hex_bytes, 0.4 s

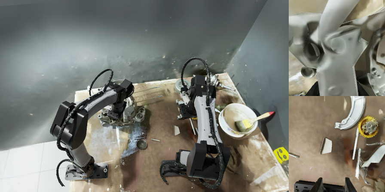R 211 757 391, -3 99 13, 98 0 21, 31. L -140 841 435, -14 99 6, 32 -2 95, 47. Camera 922, 1 83 55, 100 -1 0

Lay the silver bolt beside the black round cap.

800800800800800800AA180481C7DC7DC802801322
